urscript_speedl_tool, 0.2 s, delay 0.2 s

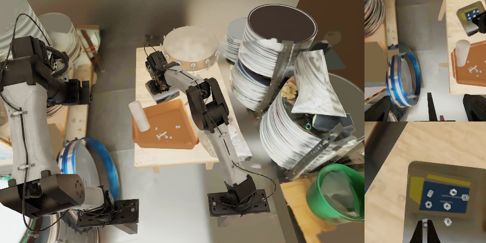R -125 781 688, -28 86 43, 84 -1 55, 8. L -335 527 428, -2 88 47, 100 -2 8, 92. Camera 833, -1 84 54, 100 1 0

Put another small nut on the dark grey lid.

speedl(in_tool([-0.001, -0.002, 0.002, 0.00, 0.00, 0.00]), a=5) # right
rq_move(255) # right
speedl(in_tool([0.000, 0.000, 0.000, 0.00, 0.00, 0.00]), a=5) # left
rq_move(0) # left
